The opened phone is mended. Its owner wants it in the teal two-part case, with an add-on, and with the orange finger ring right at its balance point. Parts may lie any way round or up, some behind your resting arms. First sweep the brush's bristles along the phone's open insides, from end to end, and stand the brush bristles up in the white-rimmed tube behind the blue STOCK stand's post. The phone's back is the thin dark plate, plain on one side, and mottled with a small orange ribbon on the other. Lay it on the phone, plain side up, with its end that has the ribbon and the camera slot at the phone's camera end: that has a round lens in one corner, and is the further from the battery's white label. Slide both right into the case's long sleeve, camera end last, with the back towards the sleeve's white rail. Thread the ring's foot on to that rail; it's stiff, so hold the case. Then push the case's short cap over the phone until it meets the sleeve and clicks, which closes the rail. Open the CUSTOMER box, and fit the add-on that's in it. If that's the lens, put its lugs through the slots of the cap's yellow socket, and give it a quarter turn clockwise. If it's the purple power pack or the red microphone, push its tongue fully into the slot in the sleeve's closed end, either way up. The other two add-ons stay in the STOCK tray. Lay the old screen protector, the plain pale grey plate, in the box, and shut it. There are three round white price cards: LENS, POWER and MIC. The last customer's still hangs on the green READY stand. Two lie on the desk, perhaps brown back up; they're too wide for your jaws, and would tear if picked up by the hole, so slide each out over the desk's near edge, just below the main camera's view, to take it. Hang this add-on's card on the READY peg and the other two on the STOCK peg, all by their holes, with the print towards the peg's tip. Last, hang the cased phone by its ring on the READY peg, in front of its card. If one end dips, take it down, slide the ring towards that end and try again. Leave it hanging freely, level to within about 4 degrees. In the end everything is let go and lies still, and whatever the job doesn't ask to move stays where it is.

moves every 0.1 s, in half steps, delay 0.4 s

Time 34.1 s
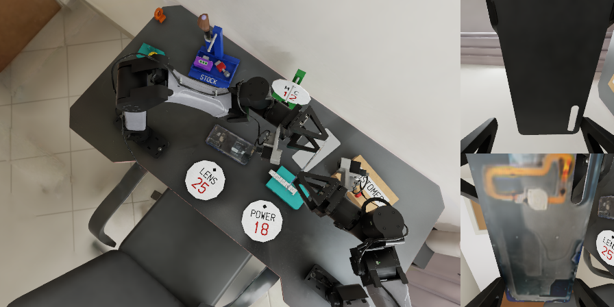C579 R536668269424514563508599488070 L553666288575484436512599490091

R500498503 L500508507
R501498504 L500506510
R501498504 L500504510
R501498504 L499504506
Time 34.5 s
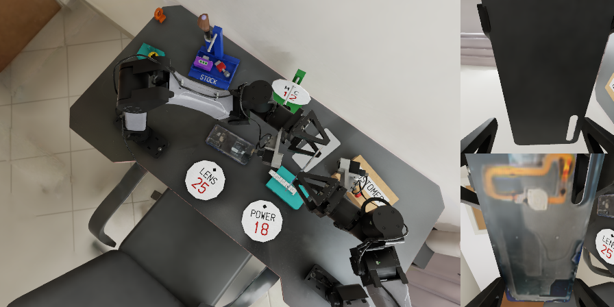C579 R536669269423514563508599488070 L553668285574486434509599489091

R501498504 L498504504
R501498504 L498504504
R501498504 L498504504
L498504504
L498504504
L498502504
L498502501
